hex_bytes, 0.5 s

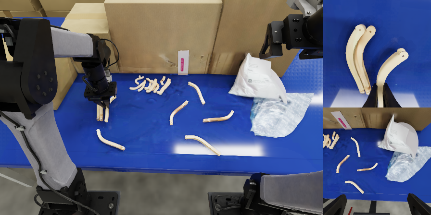R 279 252 344, -2 89 46, 100 3 -1, 92. L -209 528 410, 0 100 -6, 100 1 7, 9. Camera 562, 0 80 60, 100 1 0

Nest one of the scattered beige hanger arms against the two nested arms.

80080080080080080000080A7FA8947FE8087B3FFF
